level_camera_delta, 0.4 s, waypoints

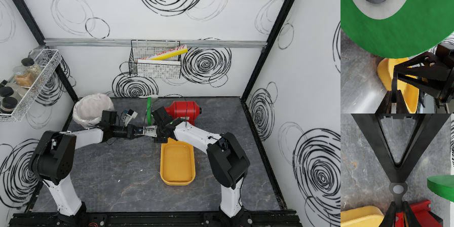R -71 757 505, -41 81 42, 1 -45 89, 12. L -126 748 499, 92 35 15, 38 -83 -41, 8. Camera 883, 1 76 64, 100 -1 0

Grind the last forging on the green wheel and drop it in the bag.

R499489528501505501488 L499491527504500498492
